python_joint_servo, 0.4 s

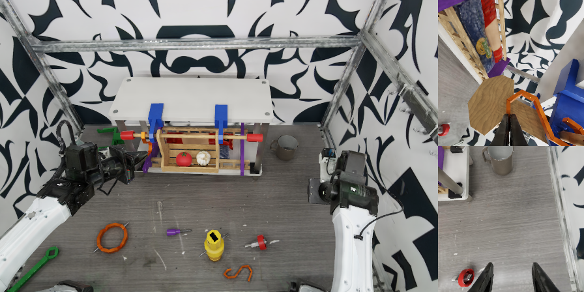R joints -19 63 65 -58 -8 -11, 270 -370 224, 56 -6 -82, -9 -100 0, 44. L joints -15 70 56 -10 26 -95, 364 141 273, 70 -61 -37, 45 -2 89, 4. Camera -110 -83 889, 63 0 -77, -1 -100 -1
right.servo_j([-0.338, 1.095, 1.138, -1.020, -0.135, -0.192])
right.gripper.move(0.044)
left.servo_j([-0.259, 1.222, 0.980, -0.170, 0.448, -1.657])
left.gripper.move(0.004)

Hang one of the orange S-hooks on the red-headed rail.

left.servo_j([-0.262, 1.213, 0.971, -0.178, 0.429, -1.663])
left.gripper.move(0.000)
